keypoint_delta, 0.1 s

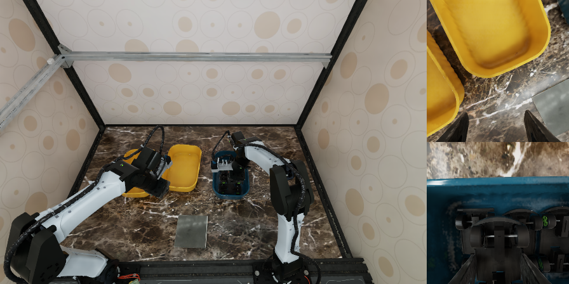R 91 809 481, -25 97 1, 4 0 100, 49. L -197 733 394, 18 92 34, 88 0 -48, 62. Camera 866, 1 76 65, 100 -2 0

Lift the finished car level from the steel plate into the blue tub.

R498514500500500506500499496 L500500500504500497496500502
